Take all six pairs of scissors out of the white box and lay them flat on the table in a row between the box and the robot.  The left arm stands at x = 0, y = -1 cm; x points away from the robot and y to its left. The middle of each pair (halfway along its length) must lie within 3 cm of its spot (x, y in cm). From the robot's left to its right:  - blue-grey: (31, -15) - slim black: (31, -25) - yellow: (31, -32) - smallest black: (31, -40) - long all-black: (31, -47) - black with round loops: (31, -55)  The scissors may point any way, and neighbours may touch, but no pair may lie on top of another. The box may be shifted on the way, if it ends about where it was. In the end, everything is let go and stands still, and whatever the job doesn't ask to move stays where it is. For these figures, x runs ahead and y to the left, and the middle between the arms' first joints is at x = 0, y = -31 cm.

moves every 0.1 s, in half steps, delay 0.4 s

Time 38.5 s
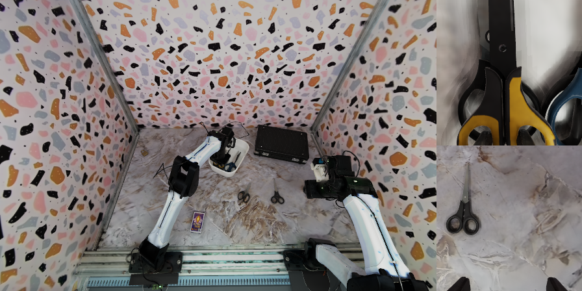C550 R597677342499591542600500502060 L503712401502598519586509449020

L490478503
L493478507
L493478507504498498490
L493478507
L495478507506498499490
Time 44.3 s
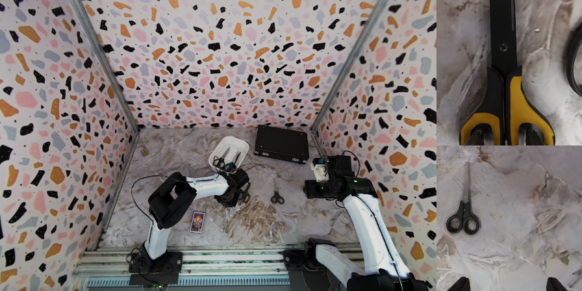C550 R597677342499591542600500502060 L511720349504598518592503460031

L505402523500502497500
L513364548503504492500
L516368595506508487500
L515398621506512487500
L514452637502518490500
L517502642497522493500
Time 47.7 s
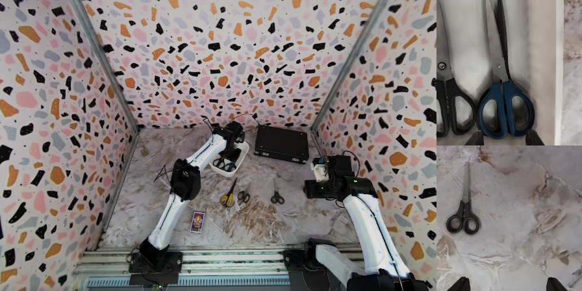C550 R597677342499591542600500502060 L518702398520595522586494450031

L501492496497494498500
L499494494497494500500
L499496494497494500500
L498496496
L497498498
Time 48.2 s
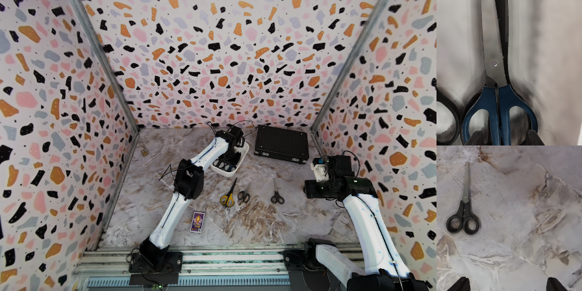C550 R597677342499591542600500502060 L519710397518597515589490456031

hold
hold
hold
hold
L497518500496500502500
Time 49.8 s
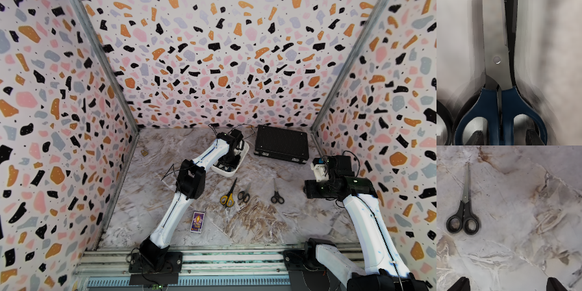C550 R597677342499591542600500502060 L518715396515598511591490459031

L497506498
L497506498
L498506496
L498506496
L500506497
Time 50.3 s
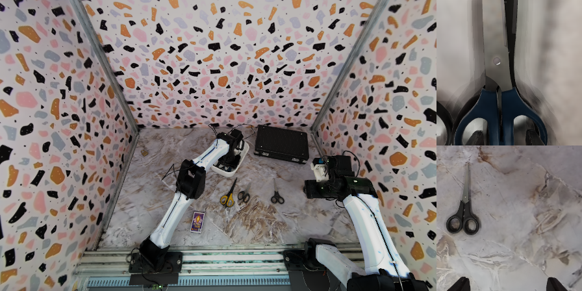C550 R597677342499591542600500502060 L518716396515598511591490459031

hold
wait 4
L500498503501500498470
L500496503501500498470
L502496501501500498483
L502496501501500498483
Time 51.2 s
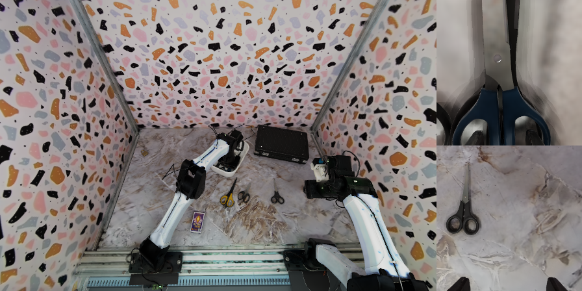C550 R597677342499591542600500502060 L517717395514598509591490460031

L502496501501500498483
L497470505502502494490
L490444508503504492490
L479400512506506487490
L470354518513508482490
L467344499519504487490
L466344476524498490490
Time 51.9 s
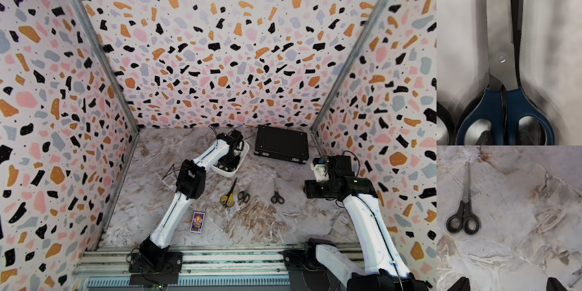C550 R597677342499591542600500502060 L517717395515598510591490460019

L481380472522498493490
L497418493520500492490
L508458513516500494490
L503484510508500499490
L499484504507500500490
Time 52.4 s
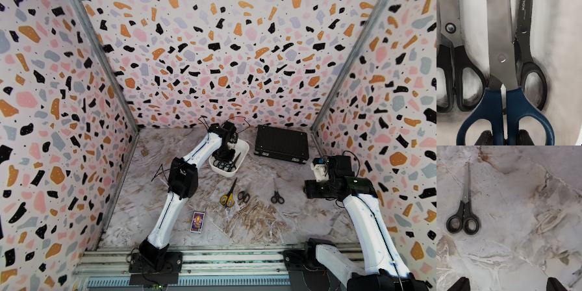C550 R597677342499591542600500502060 L510701394519597512591487460019

L499484504507500500490
L500484503
L500480503
L502478501
L502480501
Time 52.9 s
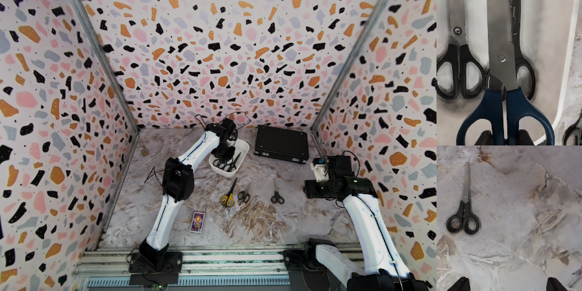C550 R597677342499591542600500502060 L511695394522596517590487459019

L500482500
L500490500
hold
hold
hold
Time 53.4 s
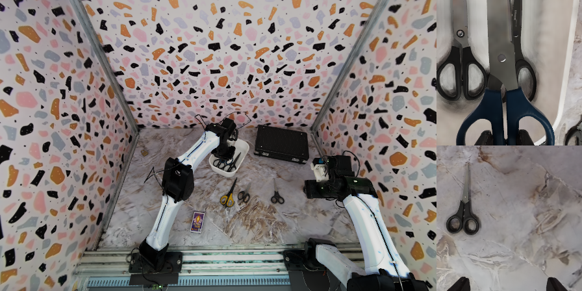C550 R597677342499591542600500502060 L511694394521596519590488459019

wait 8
L481500482
L462496463
L429484430
L413460419505502496490
L393456412508504499490
L389462412507506500490
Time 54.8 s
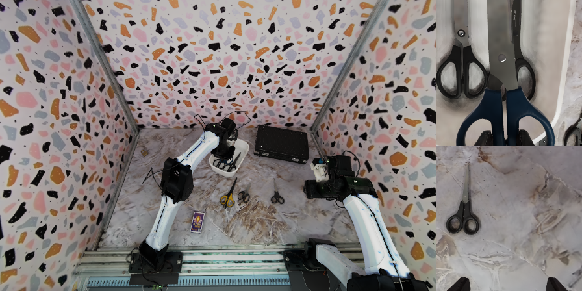C550 R597677342499591542600500502060 L510694392521596518590488459019

L387490403504510505490
L385510397499512509490
L391548401496512509490
L400576410496512509490
L431608442497512508490
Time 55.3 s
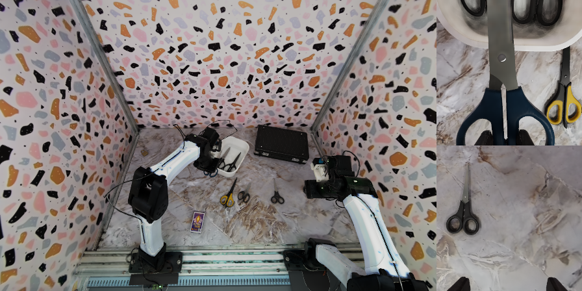C550 R597677342499591542600500502060 L489689371518597516591490459019

L460624470501510506490
L486608502506508502490
L497590518508506499490
L503570527508504499490
L502562521507502497490
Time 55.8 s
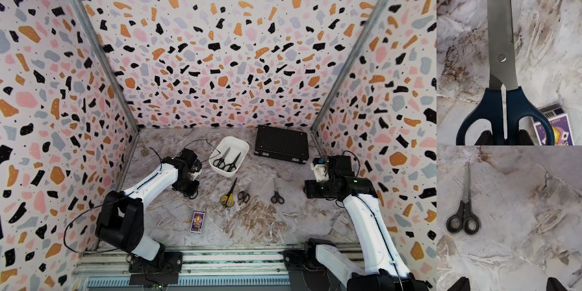C550 R597677342499591542600500502060 L468702349512599509590493456019

L501542513
L497526508
L497516505
L494514501
L493516495
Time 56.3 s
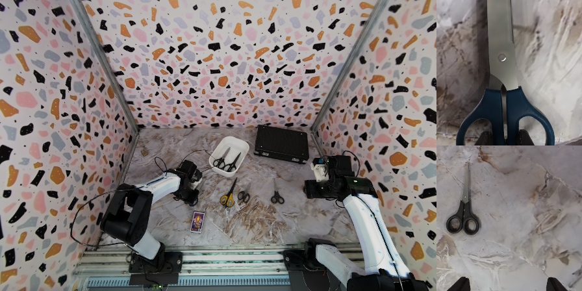C550 R597677342499591542600500502060 L468717349513598512588494454019

L493516493
L493514493
L495510494
L498504496
hold
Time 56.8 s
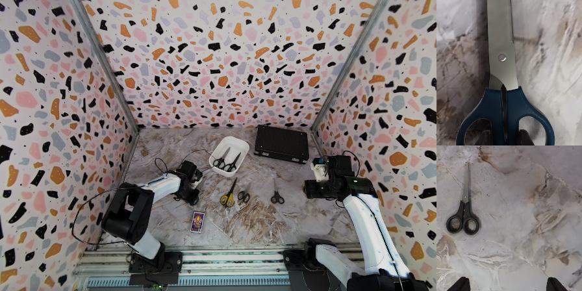C550 R597677342499591542600500502060 L468718351514598514588494453019

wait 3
L500500500500500500514
L500500500500500500513
L500500500500500500510
hold
hold
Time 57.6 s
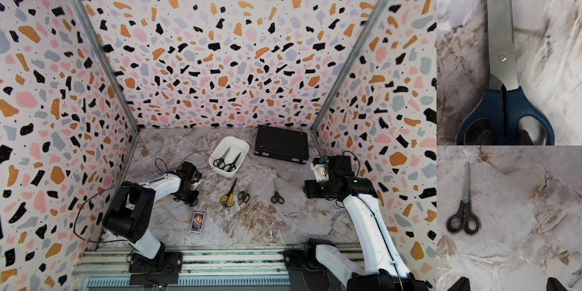C550 R597677342499591542600500502060 L467720350513598512588494453019

hold
L500476500
L502454501
L508412516
L519376533506500499500
L542374566510500500500
L554392582509500501500
L567440596505498503500
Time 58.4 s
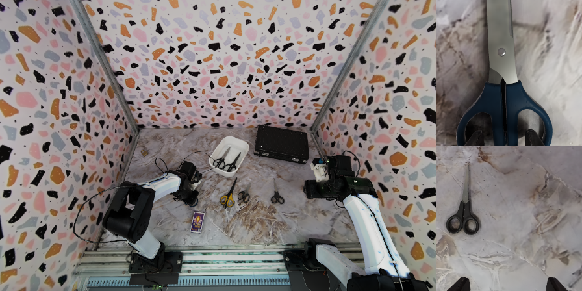C550 R597677342499591542600500502060 L467718350512599510588494453030

L570480606501496506500
L571502611503494507500
L575500619507496505500
L579492624512496504500
L578490626513496502500
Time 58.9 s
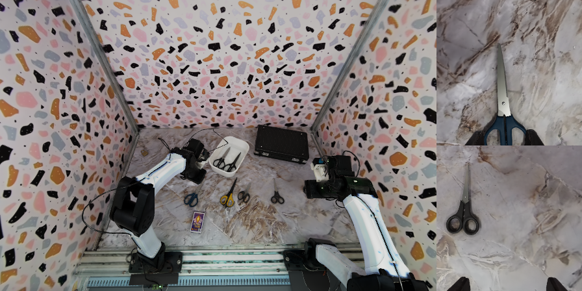C550 R597677342499591542600500502060 L478698369515597519587497451030

L570492613510494502500
L561496597508494503500
L542500566504494505500
L529500542501496506500
L512500514497496505500
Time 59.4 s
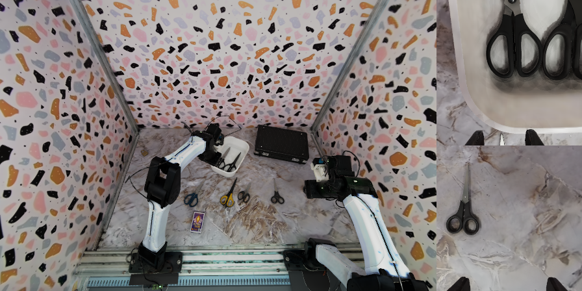C550 R597677342499591542600500502060 L494699395513596526587501450030

L504498501497496505500
L500500490495496504500
L500500493
L504500498
L506500499
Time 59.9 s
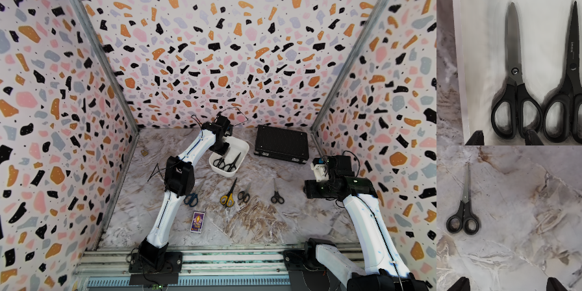C550 R597677342499591542600500502060 L502700409512595530587505451030

L504500501
hold
hold
hold
hold
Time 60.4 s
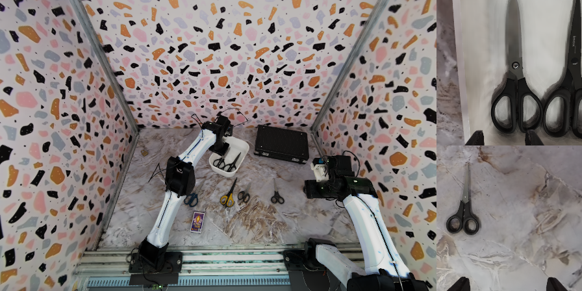C550 R597677342499591542600500502060 L502700408510595529588505452030

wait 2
L502528497496498502500
L504554491491498506500
L505574489487496508500
L506586485486496510500
L504562488490498508500
L500528493495498504500
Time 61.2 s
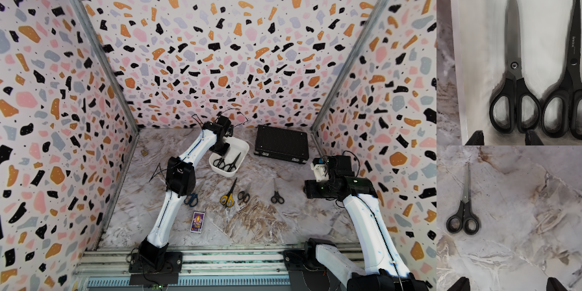C550 R597677342499591542600500502060 L502700408510595528588505453030

L500506497
hold
hold
L498518496498500503500
L497534493494500505500
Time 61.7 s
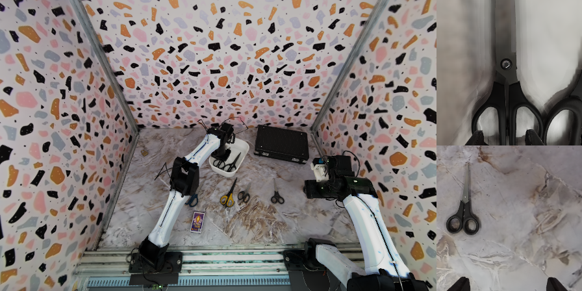C550 R597677342499591542600500502060 L503712406505597522588506454030

L497548490491500506500
L496556488490500508500
L497538490492500504500
L499518494
L501506496
L501506496
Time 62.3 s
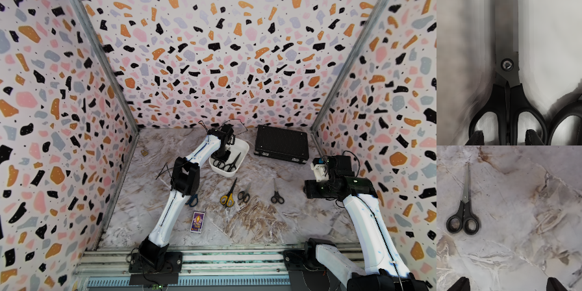C550 R597677342499591542600500502060 L503716406503598520589506454030

L501506496
L500506497
L500506497
L500506497
L500504497
L500504497
L500502497
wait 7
L501500498500500500470
L501500498500500500470
L501500498500500500483
L501500498500500500483
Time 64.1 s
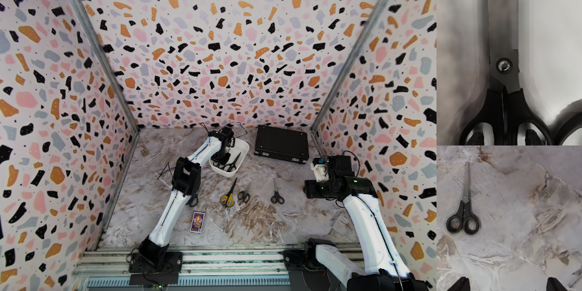C550 R597677342499591542600500502060 L502719405502598517589507454030

L501500498500500500483
L504476501504500498490
L509450501509500494490
L517406497516502492490
L526360494521502488490
L528322474524504487490
L527294458525504486490
L512324442518506488490
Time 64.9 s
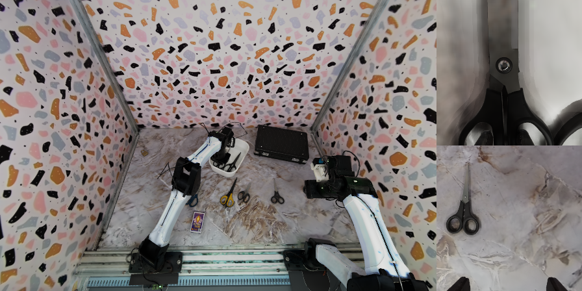C550 R597677342499591542600500502060 L502719405502598517589507454019

L492376431508506496490
L484436450
L489468478
L496472502
L497468508508500496490
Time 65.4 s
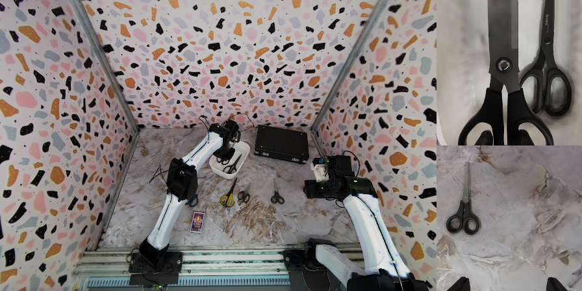C550 R597677342499591542600500502060 L507696396507597524587506450019

L499464509509500494490
L499464509509500494490
L499466509508500496490
L499466509508500496490
L499472509508498496490
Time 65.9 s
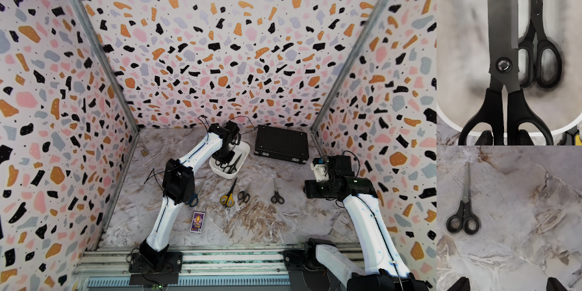C550 R597677342499591542600500502060 L506694390505598520586506449019

L500478507505498496490
L501486506
L501496506
hold
L498508499
L498508499
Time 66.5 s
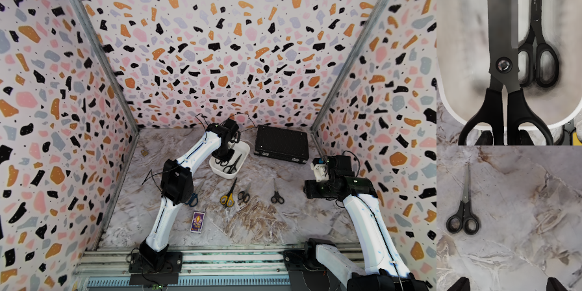C550 R597677342499591542600500502060 L506690391507597523586506449019

L498506499
L500506497
L501506498
L500506500
L500506500
L502506501
L502506501
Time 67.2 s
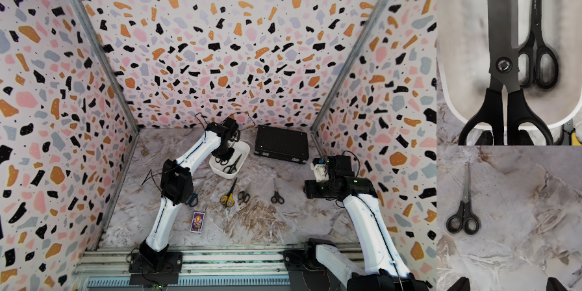C550 R597677342499591542600500502060 L506689391507597524586506449019

L502506501
L502506501
L502506501
L493506478497504500490
L485506455496506502490
L469504415492512501490
L464482391496518499490
L461464375499522494490
L464464364499526492490
L465488358496528492490
L463510359492528494490
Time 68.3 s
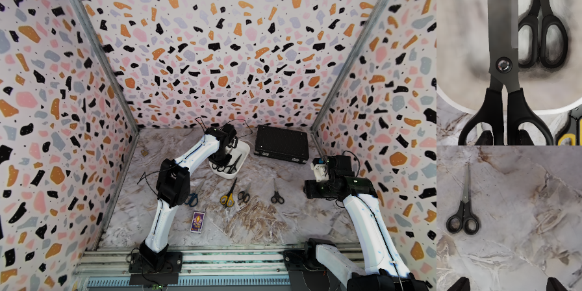C550 R597677342499591542600500502060 L500694382503599516585506448019

L477566401493522495490
L492608445498516496490
L506624485502510494490
L513620502505508493490
L520592517509506491490
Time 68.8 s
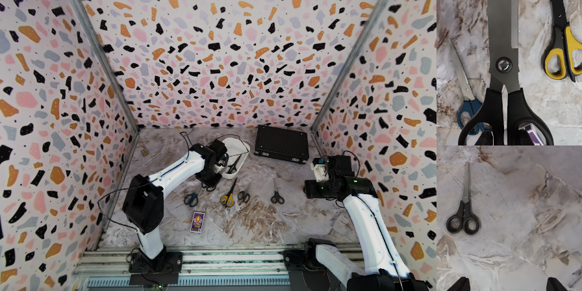C550 R597677342499591542600500502060 L490692354506599511578502438019

L519574521507506493490
L514556522506506495490
L509550521503506495490
L503538510
L497526500
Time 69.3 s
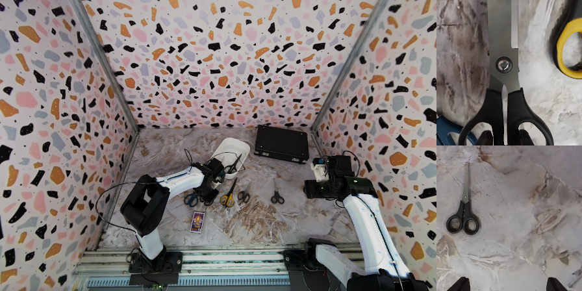C550 R597677342499591542600500502060 L488713349506599508576501435019

L496516492
L496514488
L496514488
L496514488
L495512489
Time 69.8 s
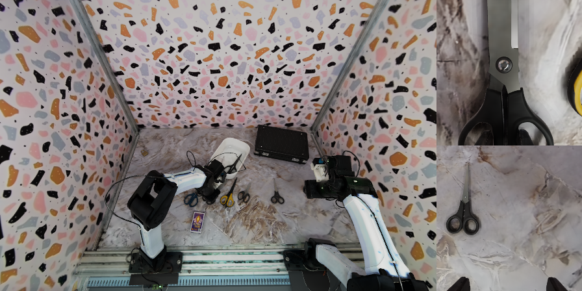C550 R597677342499591542600500502060 L490719354508599512576501435019

L495508489
L495506489
L494504491
L494504491
L496502492
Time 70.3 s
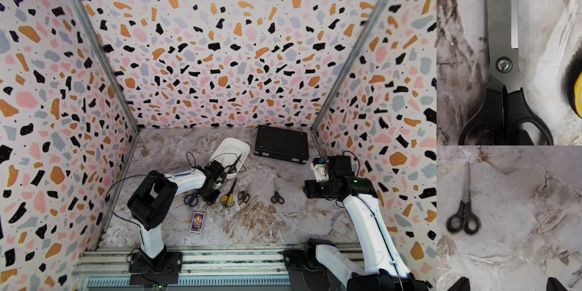C550 R597677342499591542600500502060 L490720354509599512575501434019

L496502492
L496502492
L496502492
L495502494
L496502495
L496502495
L496502495
L496502495
L496502495
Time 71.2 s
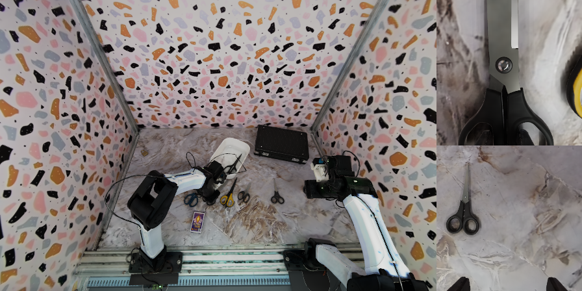C550 R597677342499591542600500502060 L490720353510599511574500433019

L496502495
L498502496
L498502496
L497502498
L497502498499498502514
L497502498499498502514
L497502498499500502512
L510496514505500496500
L510496514505500496500
L510496514507500497500
L511472515507500497500
L510450517505500496500
L518410530506498495500
L533374547511496491500
L554368582516492487500
